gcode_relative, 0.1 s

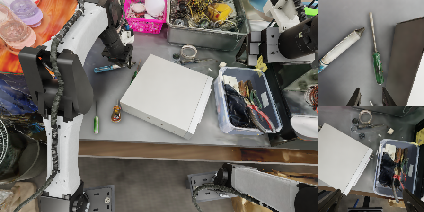R 275 -276 310, 46 0 -89, -1 -100 -1, 93. L 467 66 87, 3 -21 -98, -44 -88 18, 34. Camera 32 13 585, 43 -11 -89, -12 -99 6

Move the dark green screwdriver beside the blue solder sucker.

T2 G91 G1 X1.9 Y-1.7 Z-1.8 A0.1 B0.3 C-0.2 S33.5
